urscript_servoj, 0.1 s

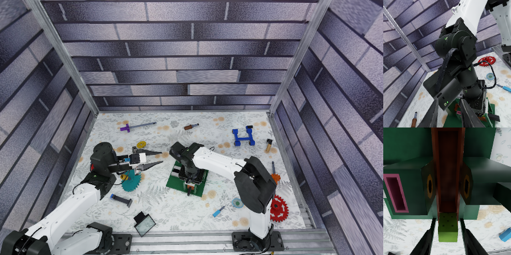R joints 49 108 81 -61 1 65, 237 -43 83, 2 1 -100, -30 -95 -2, 44. L joints -16 61 35 22 62 30, 236 81 294, 19 -98 -4, -88 -15 -45, 31. Camera -115 -36 903, 63 -1 -78, -2 -100 0
servoj([0.8473, 1.8829, 1.4153, -1.0729, 0.0120, 1.1419]) # right
rq_move(137) # right
servoj([-0.2863, 1.0628, 0.6088, 0.3860, 1.0805, 0.5285]) # left
rq_move(172) # left

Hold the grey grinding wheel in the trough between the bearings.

servoj([0.8492, 1.8736, 1.4504, -1.1341, 0.0147, 1.1439]) # right
rq_move(135) # right
rq_move(173) # left
